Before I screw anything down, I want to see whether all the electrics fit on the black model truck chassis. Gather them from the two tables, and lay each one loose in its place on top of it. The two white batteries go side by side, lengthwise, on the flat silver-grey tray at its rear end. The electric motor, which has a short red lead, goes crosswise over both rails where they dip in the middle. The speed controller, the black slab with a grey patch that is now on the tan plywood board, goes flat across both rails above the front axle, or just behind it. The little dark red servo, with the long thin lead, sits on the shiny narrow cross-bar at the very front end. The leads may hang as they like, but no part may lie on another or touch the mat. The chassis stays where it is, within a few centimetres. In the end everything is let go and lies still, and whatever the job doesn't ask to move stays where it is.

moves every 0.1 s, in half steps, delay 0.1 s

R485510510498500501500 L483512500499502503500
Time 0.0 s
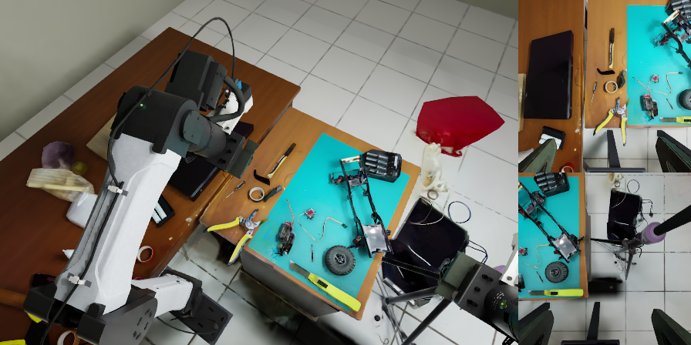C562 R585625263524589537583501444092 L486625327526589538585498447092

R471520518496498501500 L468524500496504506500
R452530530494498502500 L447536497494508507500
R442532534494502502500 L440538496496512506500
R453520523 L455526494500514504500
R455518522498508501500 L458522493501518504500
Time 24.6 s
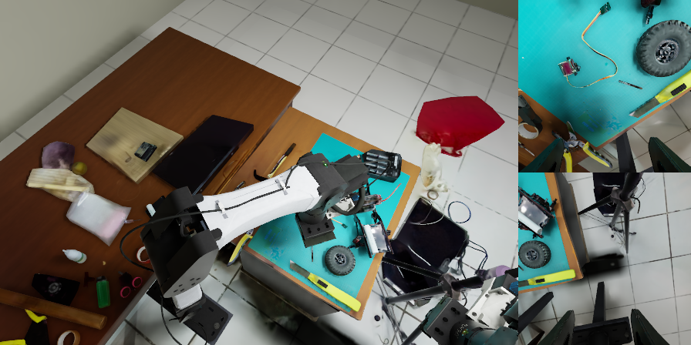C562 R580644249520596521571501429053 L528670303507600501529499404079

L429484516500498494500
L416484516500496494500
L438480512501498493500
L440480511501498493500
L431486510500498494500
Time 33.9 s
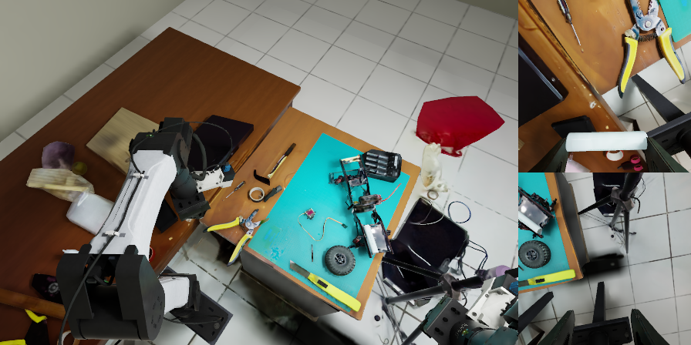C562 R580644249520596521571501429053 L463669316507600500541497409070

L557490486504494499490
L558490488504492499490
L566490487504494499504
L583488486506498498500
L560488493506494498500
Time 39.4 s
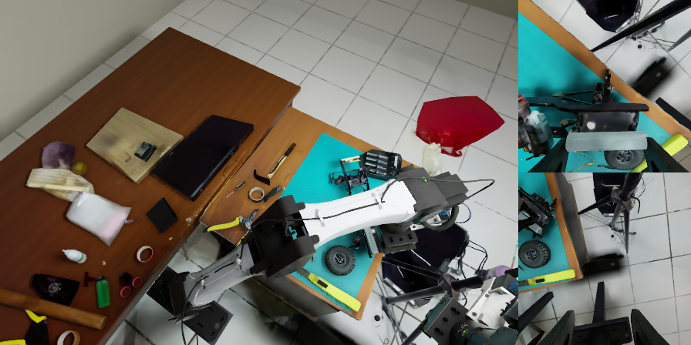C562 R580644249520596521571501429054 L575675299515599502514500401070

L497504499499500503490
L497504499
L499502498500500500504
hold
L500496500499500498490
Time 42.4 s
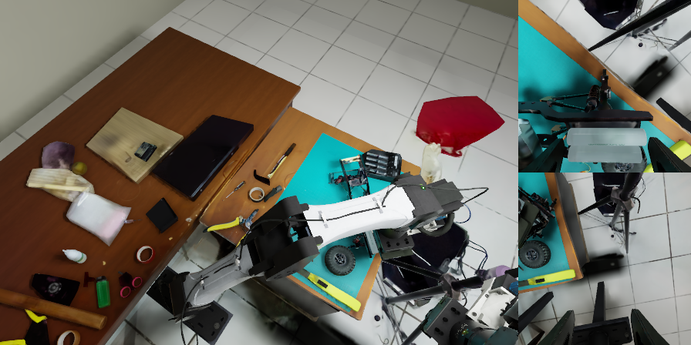C562 R580644249520596521571501429054 L575679298513599502514500401078

L499448503500498496500
L486438503500494496500
L477436507501492493500
L451448511501490497500
L425466513499488503500
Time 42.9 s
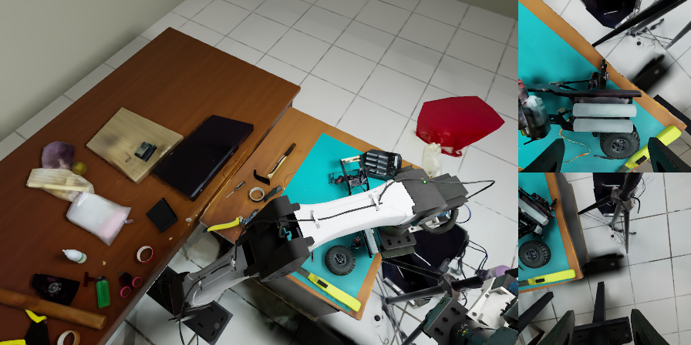C562 R580644249520596521571501429054 L571671297514599502515500401078

L443490514498490505500
L440504522497488503500
L430512524497488503500
L428510520498488505500
L428500520499488503495
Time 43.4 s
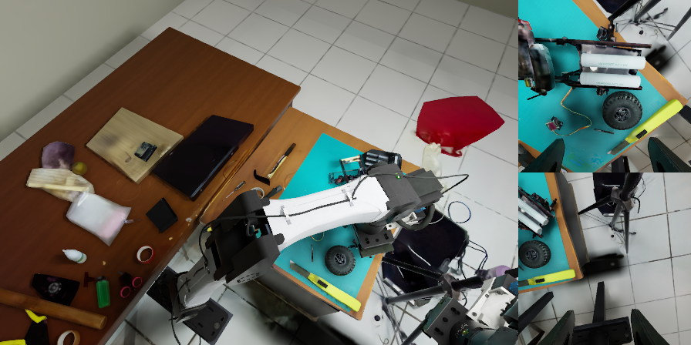C562 R580644249520596521571501429054 L557668297511599502521499402078

L426502519500488500495
L415506519499488503500
L413506520499488503489
L413506520497488503489
L413508520497488503495
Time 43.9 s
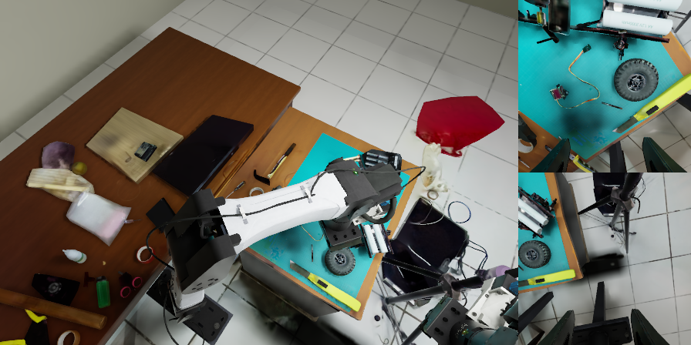C562 R580644249520596521571501429054 L540667299511599502528499404065

L439508516499492503500
L439508516499494503490
L432510514499496503490
L414510517497494503495
L437506514
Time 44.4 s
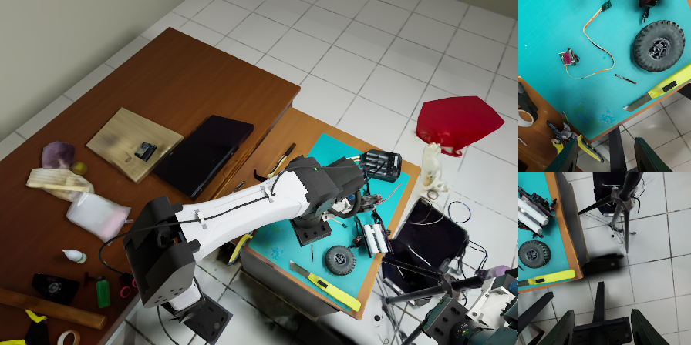C562 R580644249520596521571501429054 L524667300509600503536499407053

L441506513496496501490
L431510510495496504490
L416512512495494504495
L436508508495496504500
L435508504495498504489
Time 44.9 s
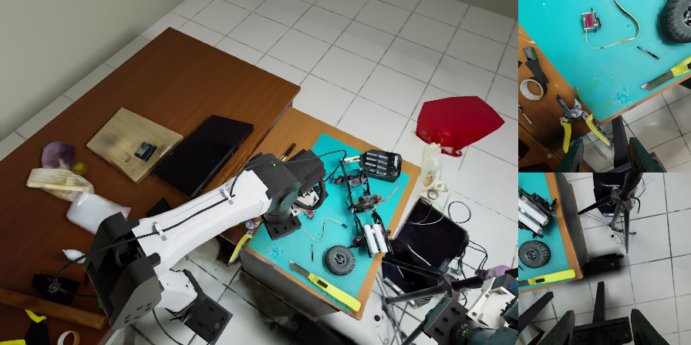C562 R580644249520596521571501429054 L510667303510599505542500409043

L429512505493496505489
L413512504493494505495
L437508504494498502500
L437508504493500503489
L428510503493500503489
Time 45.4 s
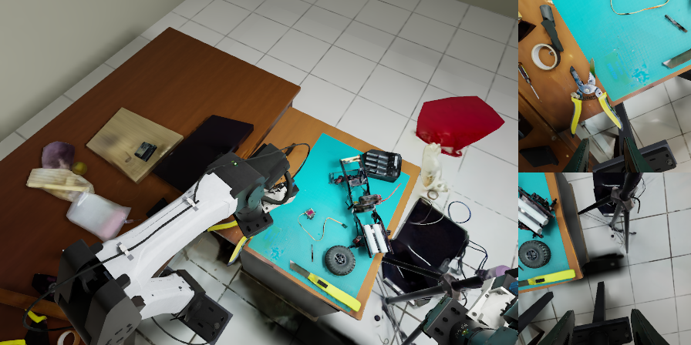C562 R580644249520596521571501429054 L495667304508599506548501412030

L415512504491498504495
L440508500492502501500
L442508501492502501490
L434510501492500501490
L418510500492498501495
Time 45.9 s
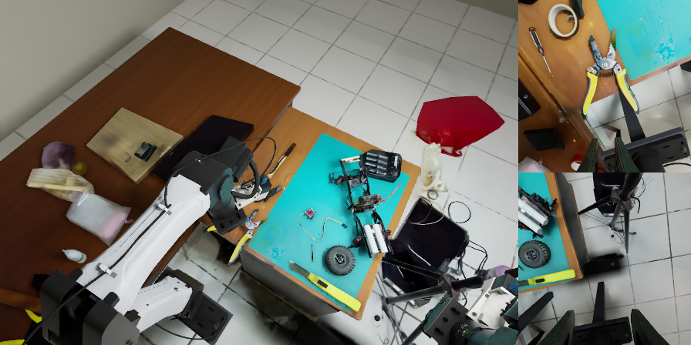C562 R580644249520596521571501429054 L480667306506600506554502416015

L442508500491502499500
L442508500491506499500
L435510500491504499500
L422510499491500499500
L447508497492506497500
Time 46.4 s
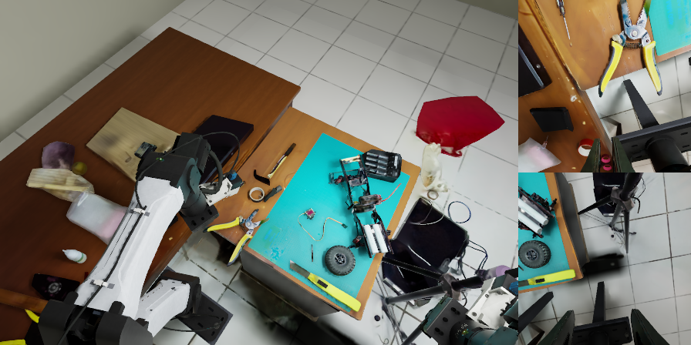C562 R580644249520596521571501429054 L465667307504600506560502420013

L447516497492506497500
L439524499492504497500
L427530501492500497500
L449526503494504496500
L458544502491506495500
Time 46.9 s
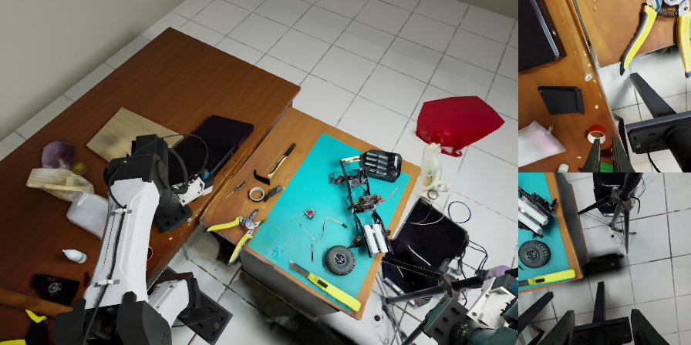C562 R580644249520596521571501429054 L451669307503600506564503423013

L458562504491504495500
L451578502489500494500
L468560496489500494500
L480566493491500493500
L486570497493498494500
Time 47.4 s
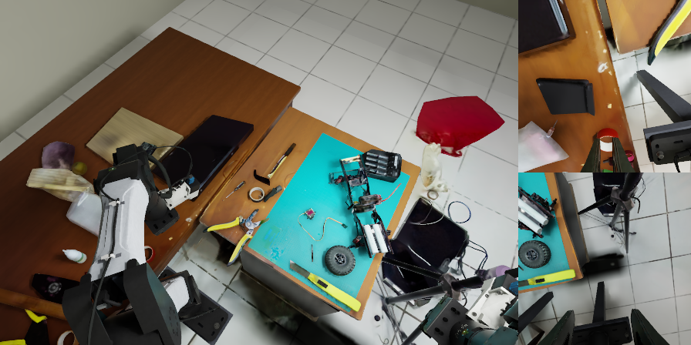C562 R580644249520596521571501429054 L442679309502600506566504425013

L488578492491496493500
L493570488488496492500
L496548489488498492500
L498540490491498493500
L500538494493500494500
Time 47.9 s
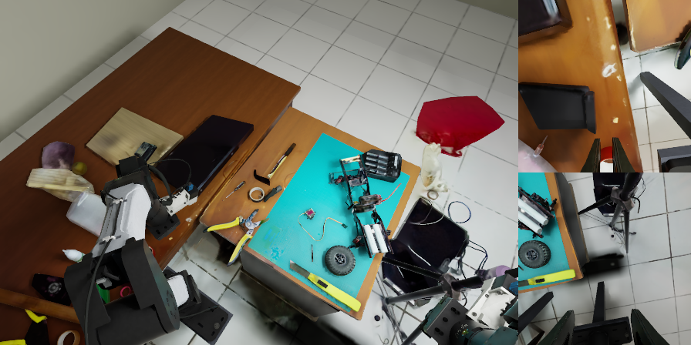C562 R580644249520596521571501429054 L439689309502600506568503427013

L501540491491498493500
L502538488491498493500
L503536490491498493500
L503534490491498495500
L501534491491498495500
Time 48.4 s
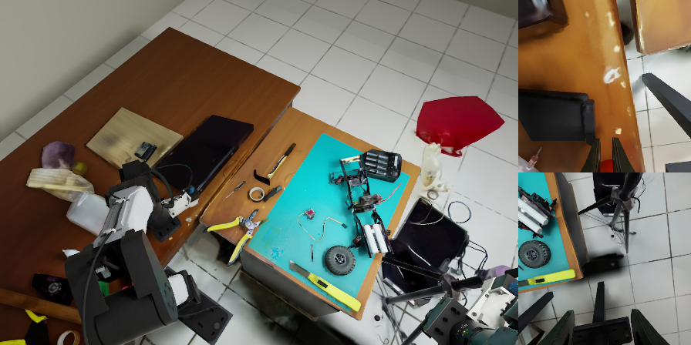C562 R580644249520596521571501429054 L439694309501600506568503427013

L502532488491498493500
L502528488491498493500
L502522488491498493500
L503518490493498494500
L501516491493498494500
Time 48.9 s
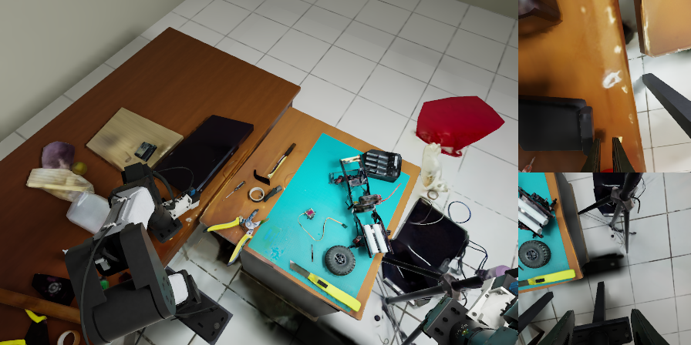C562 R580644249520596521571501429054 L439697309502600506568503427013

L501516491493498494500
L501514491493498494500
L501510493494498496500
L503506497
L504504499
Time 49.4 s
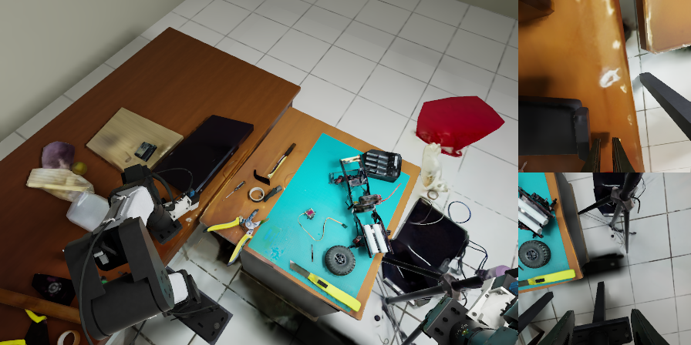C562 R580644249520596521571501429054 L439698308503600503569500428013

hold
hold
hold
L498500505
L492500512
L488498520
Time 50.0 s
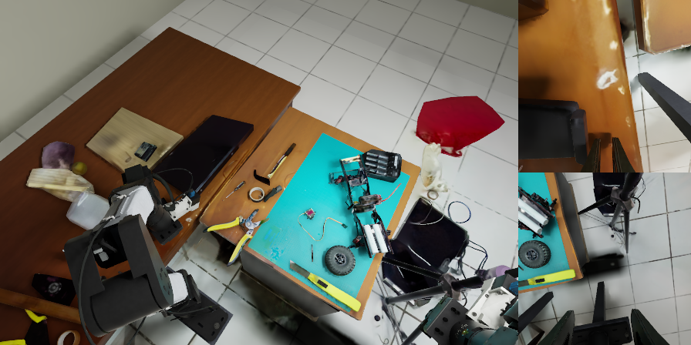C562 R580644249520596521571501429054 L439699308504600501569498428013

L483494528
L478488537507502501500
L477486539507502501500
L480486536508502503500
L482486535508502503500
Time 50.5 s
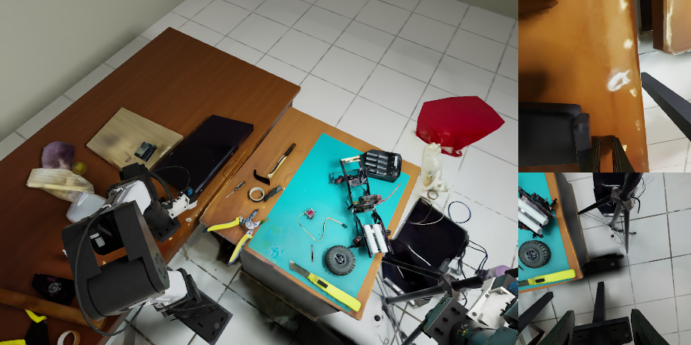C562 R580644249520596521571501429054 L438700309505600499570496429013

L484486530508502503500
L485486527508502503500
L488478524506504504500
L488468524506504504500
L490454523508502503500
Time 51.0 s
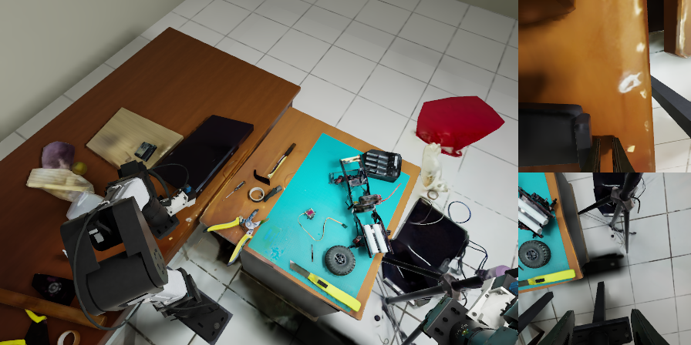C562 R580644249520596521571501429054 L437700311505600500570496429013

L489446522508500503500
L489432526512496504500
L485422532514494503500
L480416542516492502500
L478412552516488502500
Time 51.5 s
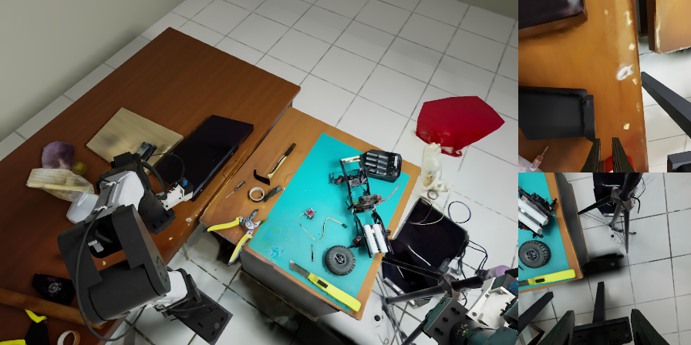C562 R580644249520596521571501429054 L436691312507600500571495430013

L471420568516486502509
L467430580516484502509
L475454562511488500505
L475472562508488499516
L470480570507486497516
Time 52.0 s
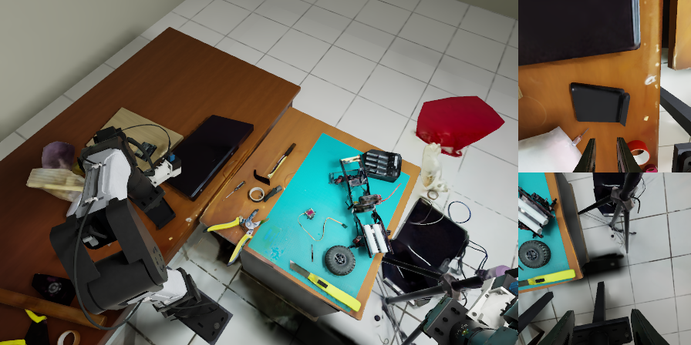C562 R580644249520596521571501429054 L431680323506600507575500434025

L470482575508486499507
L467482580510486498517
L465482585510486498517
L463482590512484497508
L463484590510484498518
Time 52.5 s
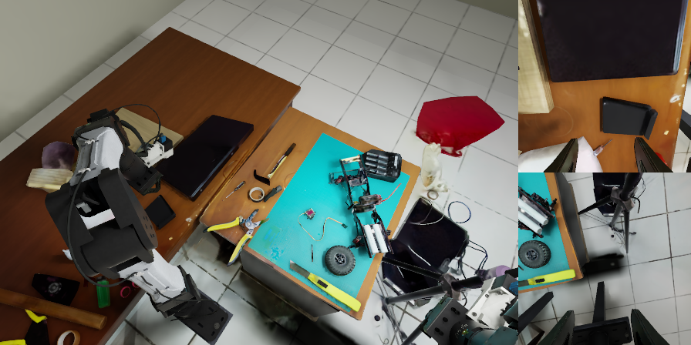C562 R580644249520596521571501429054 L426680337508599509580499440053

L461482591510484498518
L463482590510484498508
L464486588509484496500
L464488588509484496500
L466492587509484494500
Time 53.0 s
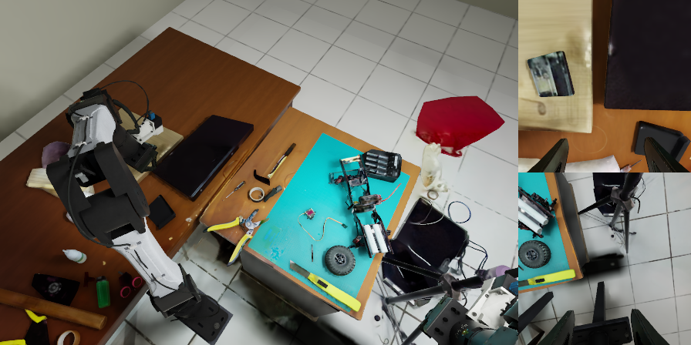C562 R580644249520596521571501429054 L418679355509599515585500447071

L466500582509484494500
L471508572507484495500
L474510560507486495500
L480508551506488498500
L486498536506492498500
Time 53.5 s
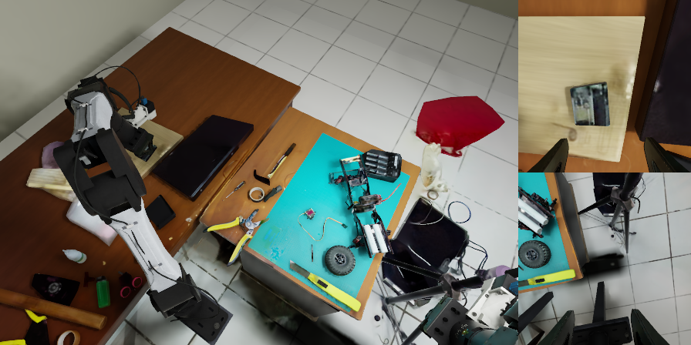C562 R580644249520596521571501429054 L413683369510598519589499454071

L491502525504494500500
L493506520504494500500
L492510518504494500500
L493514516504496499500
L496516512
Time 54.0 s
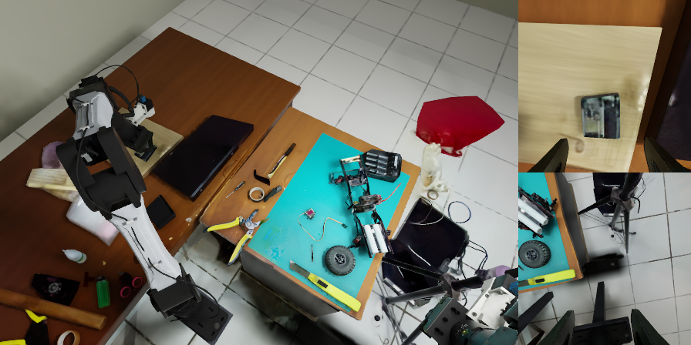C562 R580644249520596521571501429054 L411685372510597521590500456071

L496520510
L497522508501496497500
L496520506
L498514501
L500512500
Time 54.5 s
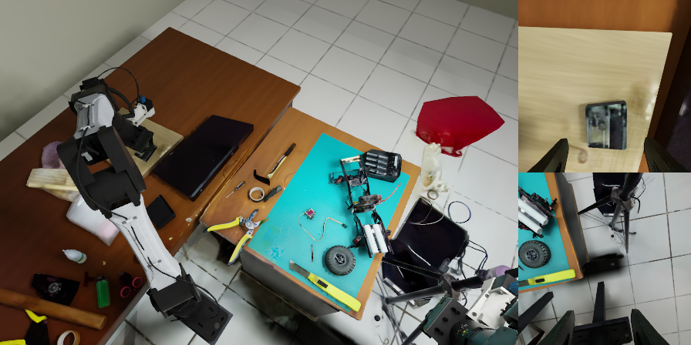C562 R580644249520596521571501429054 L411687374510597523590501457071

L502510499
L502510499
L502510499
L502510499
L500506500
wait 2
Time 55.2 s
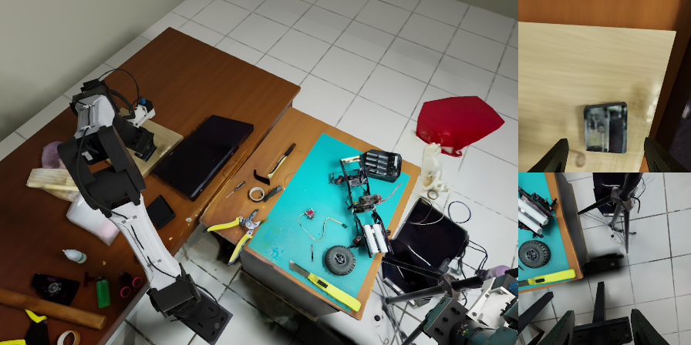C562 R580644249520596521571501429054 L411689374511597522591499458071

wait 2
L498522501
L496546500500498500500
L500548494
L501538491
L500516494
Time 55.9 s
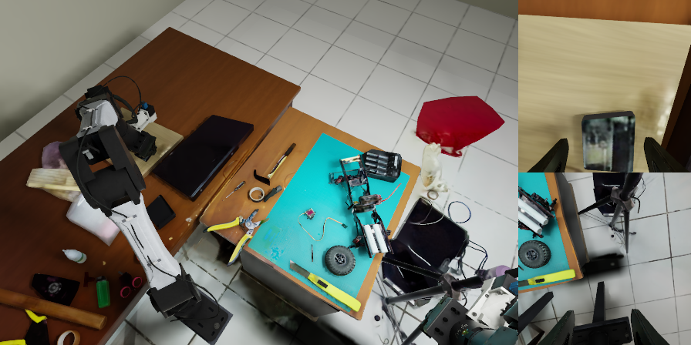C562 R580644249520596521571501429054 L410695374511597522591499459071

hold
L499502496
hold
L499502496498500501494
L499502496498500501494
L499500498498500501492
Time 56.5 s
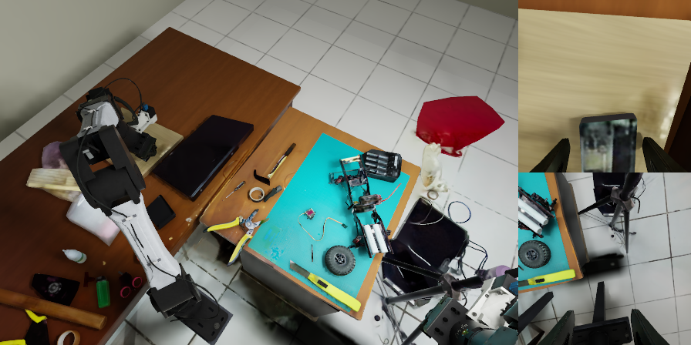C562 R580644249520596521571501429054 L410696374511597522591499459067

L501500497498500501495
L501500497498500501475
L501500497500500500477
L501500497500500500489
L501500497498500501492
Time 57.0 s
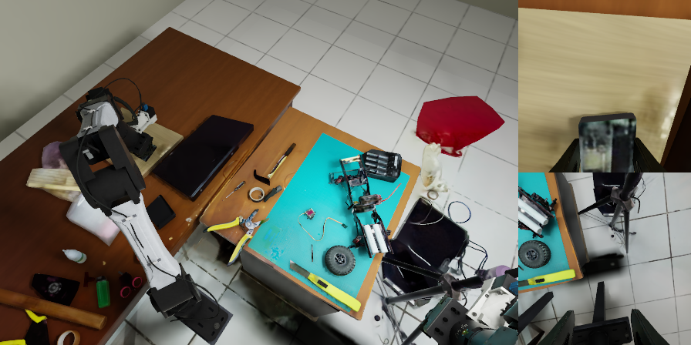C562 R580644249520596521571501429054 L410696374511597522591499459047

L501500497498500501492
L501500497500500500492
L501478497
L501458497498502501490
L503424501501508502490
L498392512506512504490
L504358526516520509490
L517340527518526508490
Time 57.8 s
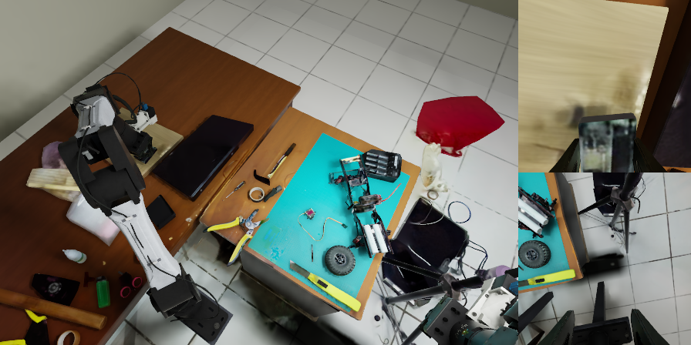C562 R580644249520596521571501429054 L413689369515598513590491458047

L543364522520526507490
L564388524525526507490
L588412514519526505490
L570430509516520502490
L570444502513518501490
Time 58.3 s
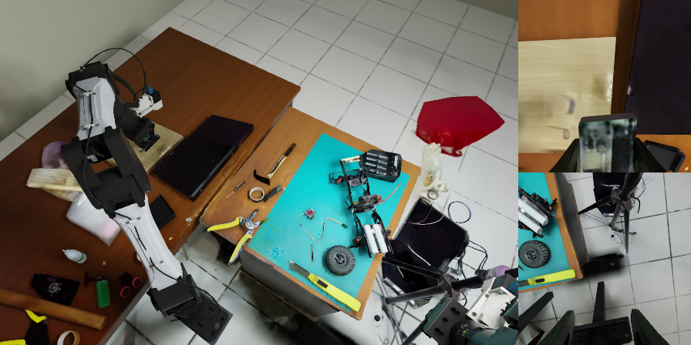C562 R580644249520596521571501429054 L421674370516598514585494447047

L578456495513518501490
L590458494513518501490
L576452502515516500490
L574452503517514500490
L578456501517514500490
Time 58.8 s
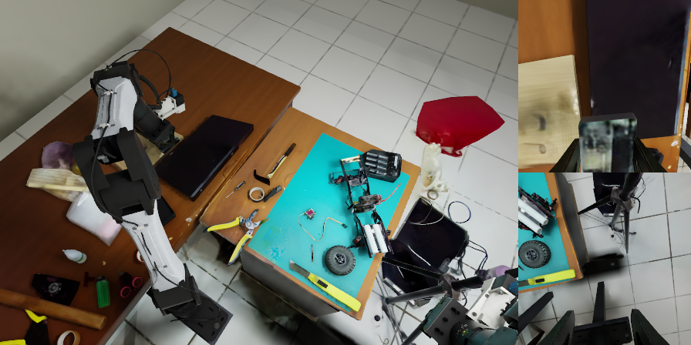C562 R580644249520596521571501429054 L435673366518598511579493439047

L591458496514514499490
L576456502514514499490
L576456502514512499490
L579458499516512498490
L591460496516514496490
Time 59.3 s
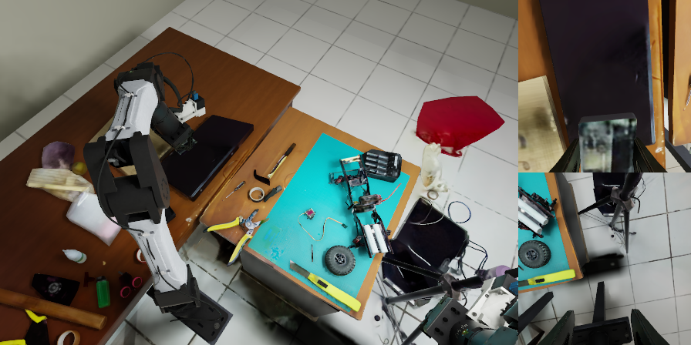C562 R580644249520596521571501429054 L449673364519598510573493433047

L575458500514512497490
L575458500514512497490
L581460498516512496490
L595460494515514494490
L577458497515510494490
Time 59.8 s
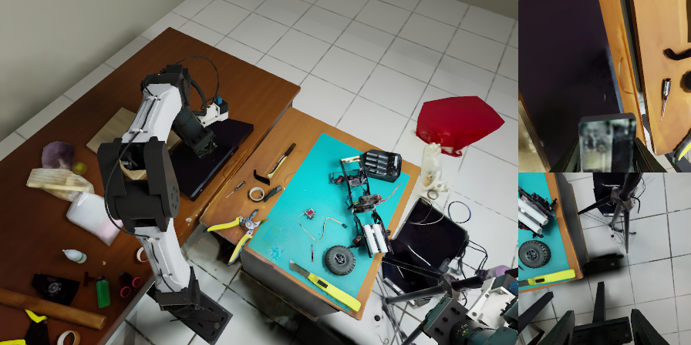C562 R580644249520596521571501429054 L464673361521597509567492426047

L574460496515510494490
L580462496515512494490
L596460492515514494490
L578460495515512494490
L576460496514510492490
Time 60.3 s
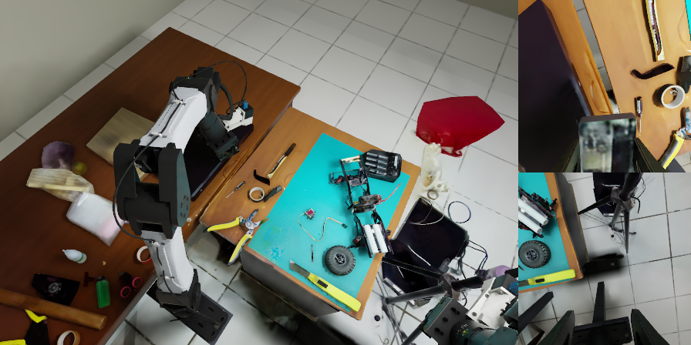C562 R580644249520596521571501429054 L479673358522597508560492420047

L580460496514510492490
L594460493514514492490
L579460492512512493490
L578460495514510492490
L581460498513510490490
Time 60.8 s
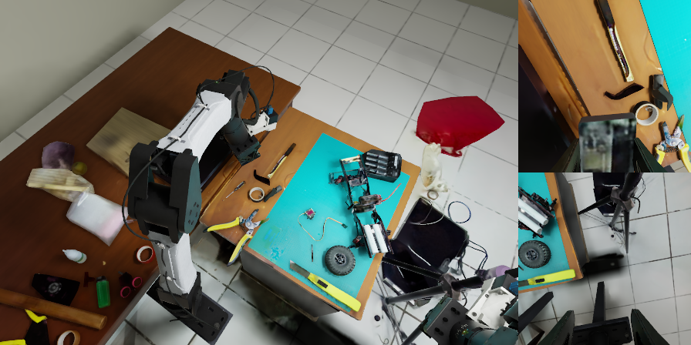C562 R580644249520596521571501429054 L493673355524597506554492416047

L597460496513514490490
L580460500513512490490
L582460506515510490490
L589464507513510490490
L603466504513514490490
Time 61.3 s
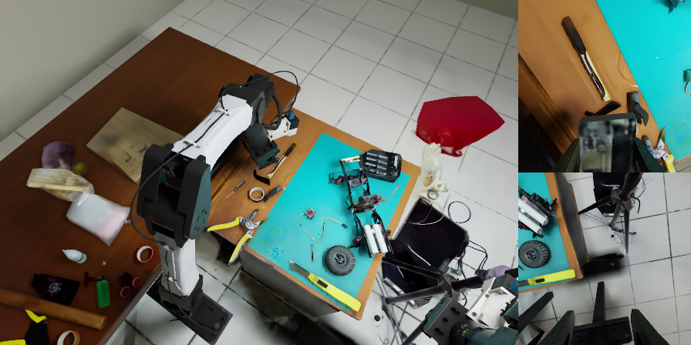C562 R580644249520596521571501429054 L506671351526596506547493412047

L587472506512512491490
L582474506512510491490
L587472506512510491490
L604470501513514488490
L585470503512512491490
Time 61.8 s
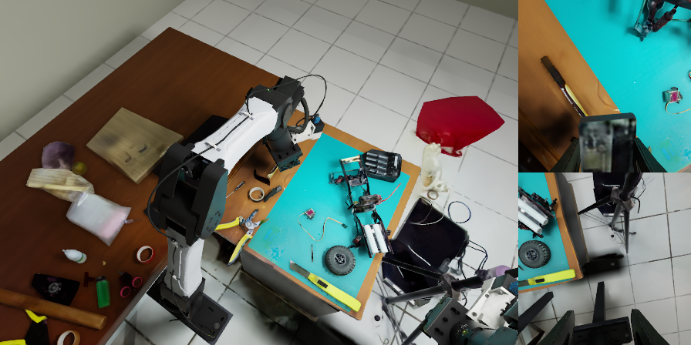C562 R580644249520596521571501429054 L521671349528596505540494408047

L585470503512512491490
L590470505512512491490
L603472498512514491490
L582476495508512493490
L579474494508510493490
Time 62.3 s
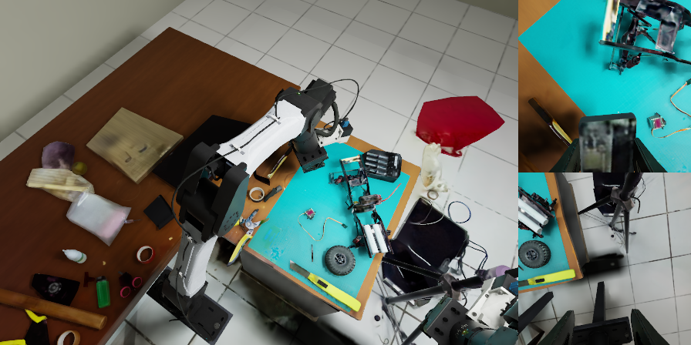C562 R580644249520596521571501429054 L537671347531595505531495405047

L585472496510510492490
L600470492511514489490
L582474491510512492490
L581480491509512490490
L578480495511510489490
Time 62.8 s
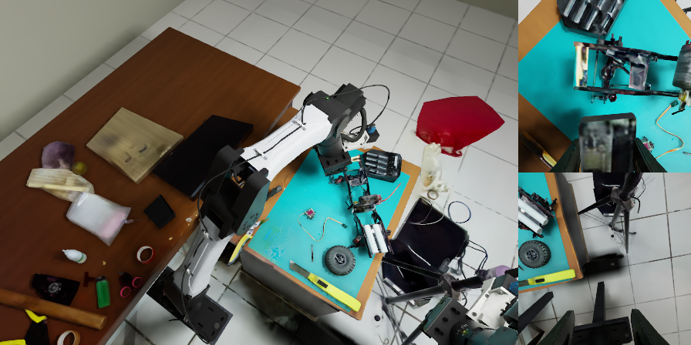C562 R580644249520596521571501429054 L552671345533594504524496403047

L579482494511510489490
L576482491511510489490
L559480496509508490490
L543486500508506493490
L534490504508506493490
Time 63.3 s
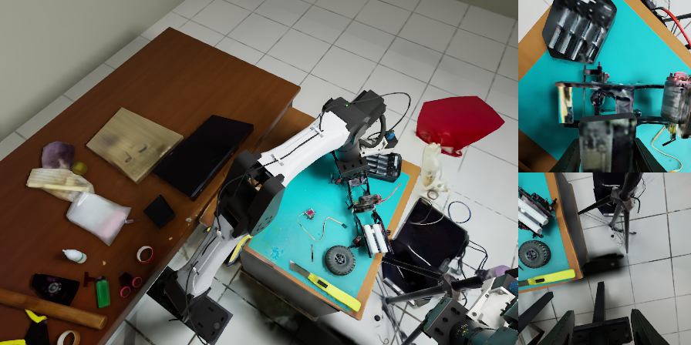C562 R580644249520596521571501429054 L562672343536593504518497402047

L533494502508506493490
L534494499508506493490
L532496498506508493490
L531500496505508496490
L530502499507508495490
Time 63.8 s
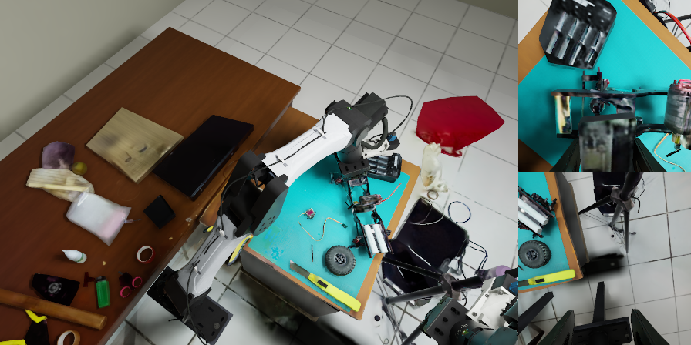C562 R580644249520596521571501429054 L564675343536593504518497402047

L532496498506508493490
L530484499508508493490
L527482498508506493490
L526482500508506493490
L525482499508506493490
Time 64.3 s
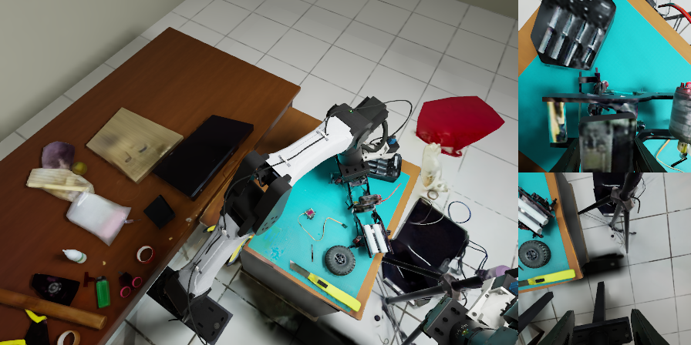C562 R580644249520596521571501429054 L565678343535594503517497402047

L523482499506506493490
L523482497506506493490
L519482499506506493490
L515484500505504496490
L510486503505502496490
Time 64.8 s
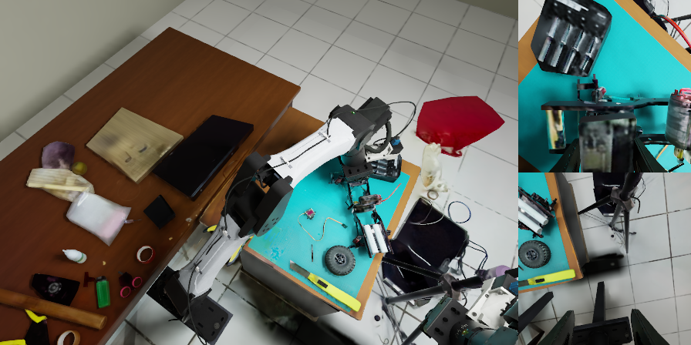C562 R580644249520596521571501429054 L567677342537593504515498401047

L503492503
hold
L496502500
L496502500
L496502500
L496502500
L495502498
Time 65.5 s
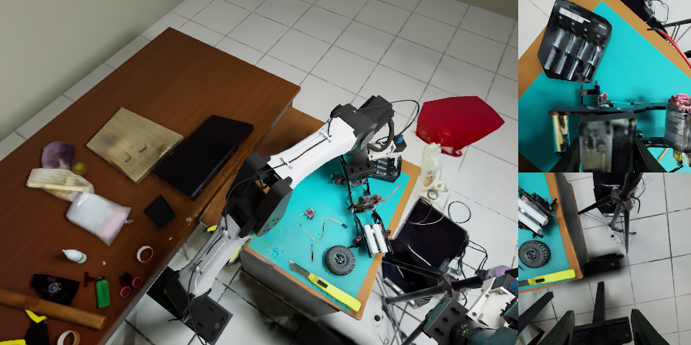C562 R580644249520596521571501429054 L568675343539592505514500401047

L497500499
L498496501
L498492501
L500492500
L500494500
L500492500
L500492500
L500494500
L500494500
L502506499
L503518497
